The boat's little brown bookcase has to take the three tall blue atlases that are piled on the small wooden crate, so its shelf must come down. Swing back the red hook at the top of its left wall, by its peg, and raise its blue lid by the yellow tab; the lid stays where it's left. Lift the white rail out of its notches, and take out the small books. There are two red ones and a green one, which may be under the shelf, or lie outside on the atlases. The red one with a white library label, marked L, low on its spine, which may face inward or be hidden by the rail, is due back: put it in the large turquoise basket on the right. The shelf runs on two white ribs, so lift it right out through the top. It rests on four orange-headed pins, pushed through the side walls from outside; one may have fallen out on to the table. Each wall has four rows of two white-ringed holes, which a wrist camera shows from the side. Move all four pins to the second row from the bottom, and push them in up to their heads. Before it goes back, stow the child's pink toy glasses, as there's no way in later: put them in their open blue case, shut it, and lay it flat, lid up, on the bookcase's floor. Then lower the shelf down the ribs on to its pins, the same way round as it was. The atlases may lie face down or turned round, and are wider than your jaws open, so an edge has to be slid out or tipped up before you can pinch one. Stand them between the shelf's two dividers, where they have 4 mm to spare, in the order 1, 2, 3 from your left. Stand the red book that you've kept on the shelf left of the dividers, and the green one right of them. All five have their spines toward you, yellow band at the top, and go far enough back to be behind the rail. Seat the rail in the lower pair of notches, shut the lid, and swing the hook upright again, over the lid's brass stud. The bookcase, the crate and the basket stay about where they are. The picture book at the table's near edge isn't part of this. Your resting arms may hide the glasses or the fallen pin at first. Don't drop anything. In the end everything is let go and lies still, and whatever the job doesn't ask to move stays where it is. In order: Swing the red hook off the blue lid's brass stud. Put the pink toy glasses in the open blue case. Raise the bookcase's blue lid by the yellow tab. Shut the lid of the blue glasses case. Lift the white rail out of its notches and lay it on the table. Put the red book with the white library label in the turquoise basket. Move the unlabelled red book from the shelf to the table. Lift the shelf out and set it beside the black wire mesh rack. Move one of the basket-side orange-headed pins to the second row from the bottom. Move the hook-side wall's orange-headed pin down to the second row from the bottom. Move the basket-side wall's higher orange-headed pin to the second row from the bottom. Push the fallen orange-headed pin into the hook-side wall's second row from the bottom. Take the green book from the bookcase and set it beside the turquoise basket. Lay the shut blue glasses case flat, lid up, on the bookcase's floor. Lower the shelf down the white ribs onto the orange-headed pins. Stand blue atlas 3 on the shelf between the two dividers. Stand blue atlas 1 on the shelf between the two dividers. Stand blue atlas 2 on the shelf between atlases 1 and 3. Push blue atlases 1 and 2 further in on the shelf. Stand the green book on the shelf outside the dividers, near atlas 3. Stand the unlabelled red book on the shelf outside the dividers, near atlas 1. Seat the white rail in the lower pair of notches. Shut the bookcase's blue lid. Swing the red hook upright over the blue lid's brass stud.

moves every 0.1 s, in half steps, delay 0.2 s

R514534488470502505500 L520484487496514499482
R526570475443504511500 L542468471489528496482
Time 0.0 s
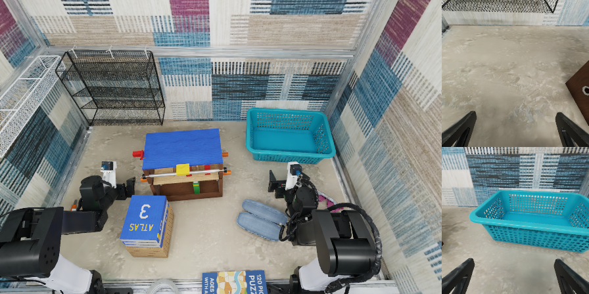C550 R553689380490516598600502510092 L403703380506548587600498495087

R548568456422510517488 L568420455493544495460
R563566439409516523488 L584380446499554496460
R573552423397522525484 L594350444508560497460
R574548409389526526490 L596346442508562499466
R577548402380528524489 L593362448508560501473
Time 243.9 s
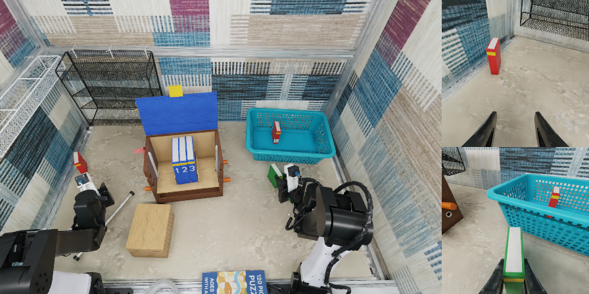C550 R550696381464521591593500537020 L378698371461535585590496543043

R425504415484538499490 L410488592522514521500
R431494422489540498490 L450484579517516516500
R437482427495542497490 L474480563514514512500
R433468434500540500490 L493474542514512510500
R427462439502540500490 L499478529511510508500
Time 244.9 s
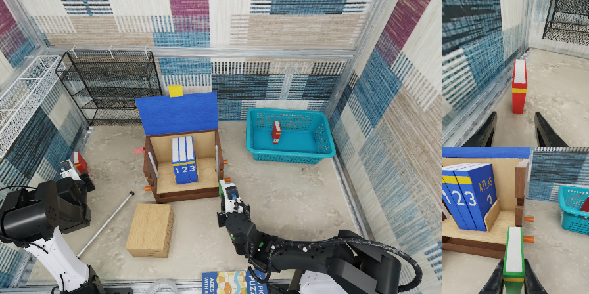C550 R493681351474522594596501527020 L359701386458527587590500543043

R474486541502528500490 L498484511507506505500
R498494525502518498490 L499486506505502503500
R510498515501512496490 L498494502
R515498508499508496490
R515498504499506496490 L500504498
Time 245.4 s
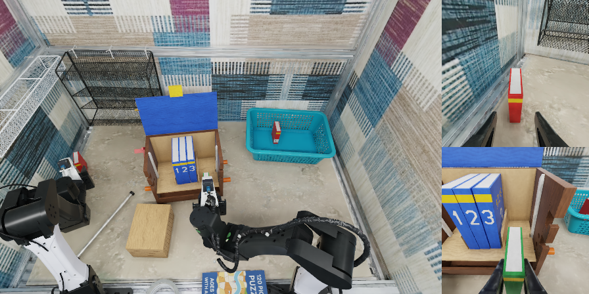C550 R485679357486521597599502514020 L359698388461522589592501540043

R513496504499506496490 L500504498
R511496504500506498490 L500504498
R509494505 L500504498
R507492503 L500504500
R505494503 L500504500
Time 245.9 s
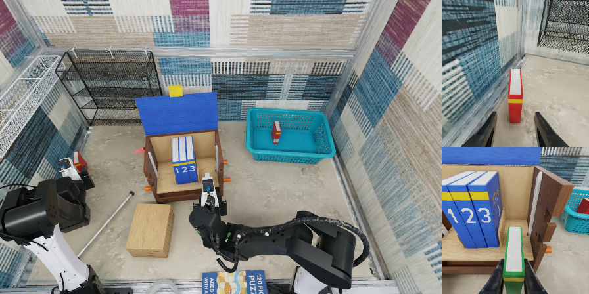C550 R486680358488522597599500512020 L359698388461522589592501540043

R504494501 L502504500
R502492502
R502492502
R500494500
R500496500
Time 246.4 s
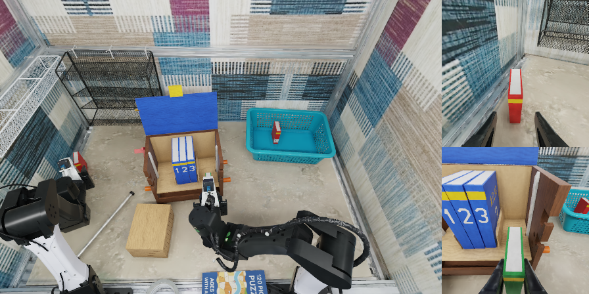C550 R486680358489522597599500511020 L359698388461522589592501540043

hold
hold
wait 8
R489494522502496502490
R480490542504494501490
R478494562504494501490
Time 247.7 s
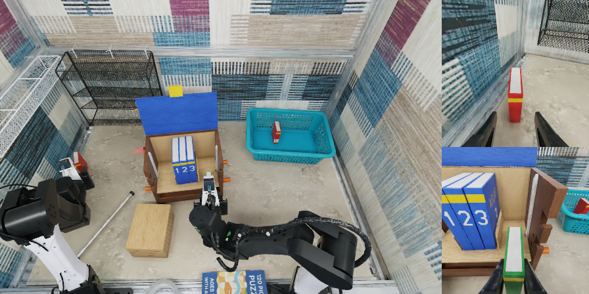C550 R487678359490521597599501510020 L359699388461523589592501540043

R472506567504492497490
R474520567501490494490
R476520567499492494490
R479520558499494496490
R483520547499494496490
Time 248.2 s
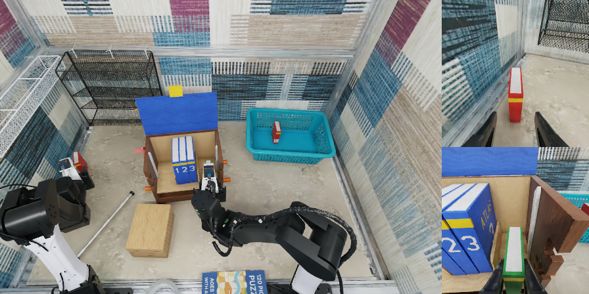C550 R486678372491520598600502509020 L359699388461523589592501540043

R484522527499494496490
R486520512499494496490
R485514505499494496490
R487510504499494496490
R487510504499494496490
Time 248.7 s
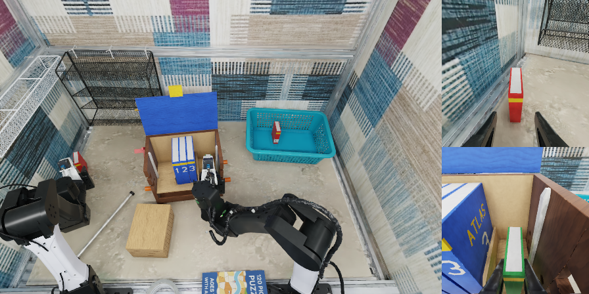C550 R485680377491520598600502508020 L359699388461523589592501540043

R488512502499494496490
R490512502499494496490
R494508501
R498504500
hold
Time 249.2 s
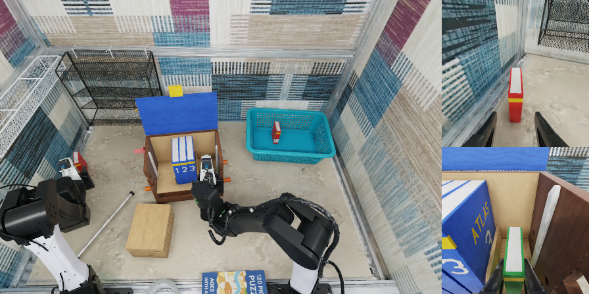C550 R483681377489521597599501511020 L359699388461523589592501540043

hold
R502504502
R504504499
R502504500
hold
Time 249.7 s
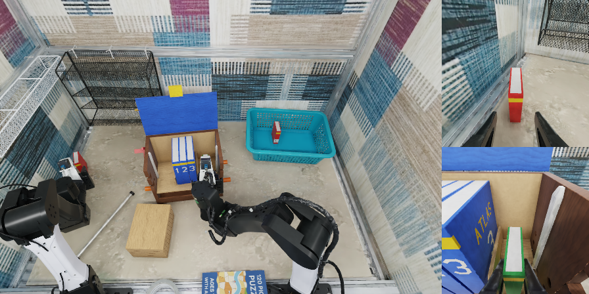C550 R483681378488520597599501512020 L359699388461523589592501540043

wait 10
R502502500500500500514 L491508522
R502502500500502500510 L485516543
R507504470498502498509 L477512556
R515504441 L473500557
R508492422494490501500 L481492535
R490466414493478507500 L491494520
R472394454496458527492 L499500506
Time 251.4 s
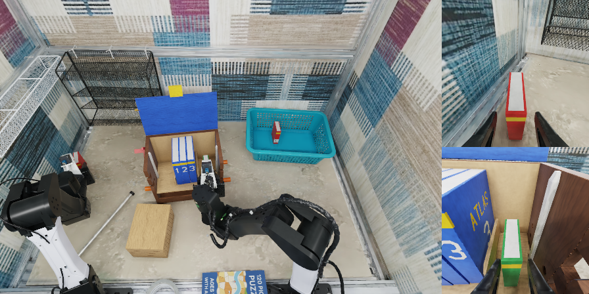C550 R485683370486523596599498514030 L355701397461523589592501540043

R456348489497438541492
R457316511502418548488 L499498504
R459300521506404552492 L499498504
R479330532516390546489 L499496504
R492362540521378539493 L499496504
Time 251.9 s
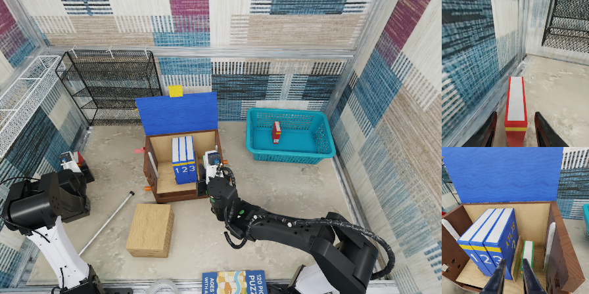C550 R483655371455513588588521542015 L355701397461524589592501540043

R519400556527376528489 L498498502502500502460
R535408567534372525493 L500498502502500502460
R546414586542376520500 L500498500502500500478
R556418596547380515500 L500498500502500500481
R532430586550398506500 L500498500502498500481
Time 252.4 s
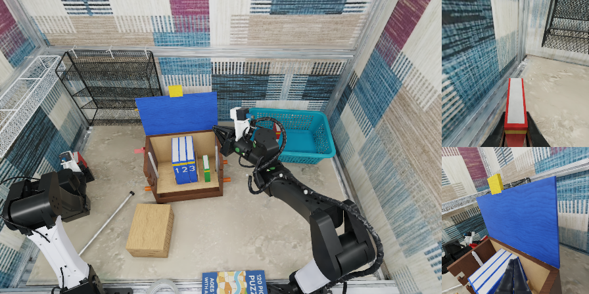C550 R493639395416492554549531581000 L355701397461523589592501540019

R502450562544418499500 L500498500502500500481
R470452527542442497500 L503480491498496498490
R460454515538462498500 L505462483493494497490
R471474499518478499500 L541452455489492496490
R479490495500488498500 L577444427489492494490
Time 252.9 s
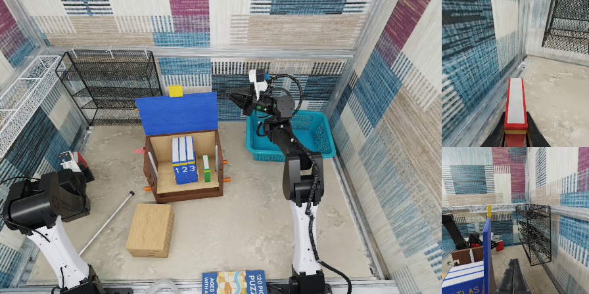C550 R500629418403476508508500600000 L355701397460524588591501541019

R485504496488492498500 L608450405489492494490
R488504502488496498500 L615458400487492494490
R490504502488496500500 L609468395487490496490
R488504504490496500500 L604474390488490498490
R490504504490498500500 L597478387488490502490
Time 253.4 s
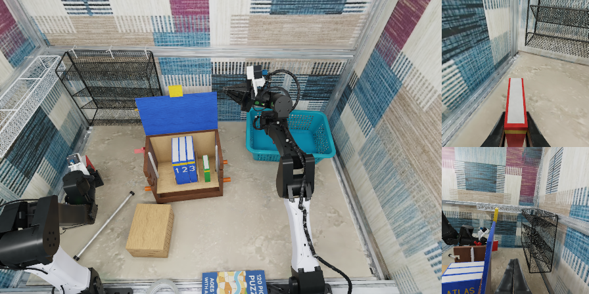C550 R498628417403476503504495600000 L377689382461529587591501541019

R492504503492498499500 L593484384488490504490
R497506505492500499500 L587482387493490505490
R501504504 L583484385493490507490
R501502504 L581478390499494504490
R502494500 L580470394503496504490
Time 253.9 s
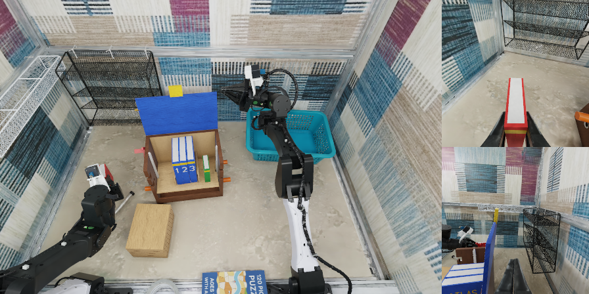C550 R497629418403477503503501600000 L406677362468525591594500533019

R502490498 L590476404503502504490
R501490496 L604480414505508505490
R501490496 L622482440505512503490
R501490496 L632490462504514501490
R501488496 L603496510
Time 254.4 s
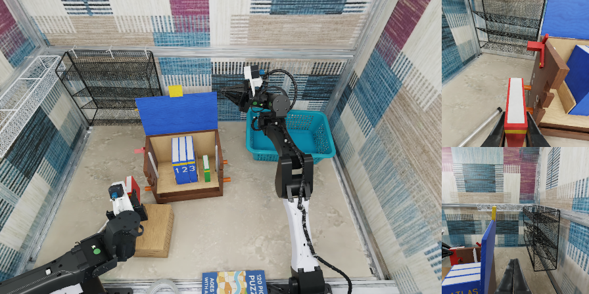C550 R497630418403477503502502600000 L434671346486522596599496515019

R501488496 L574494545502492502490
R501488496 L535488555504484499490
R501488496 L520484547504484499490
R501488496 L502488524504490501490
R501488496 L491490510502492502490
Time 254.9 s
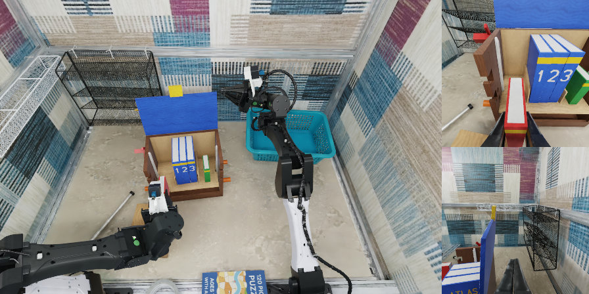C550 R497630418403477503503502600000 L453673353486524596599500514019

R501488496 L486492502503494504490
R501490496 L486492502501494504490
R502492498 L486492502501494504490
R502496500 L484492501501494506490
L486494500501496506490
